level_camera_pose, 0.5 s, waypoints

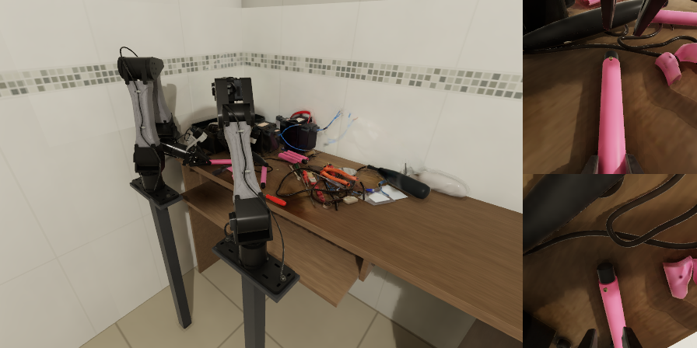R -118 419 951, 2 98 18, -13 18 -98, 20. L -213 476 958, 91 42 3, 3 0 -100, 19. Camera 490, 0 49 87, 100 0 0
R470605488502598518487518402020 L447619489591542503503500400019

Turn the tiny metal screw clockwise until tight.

R470600488502598520487520403020 L447619489591542503503500400000
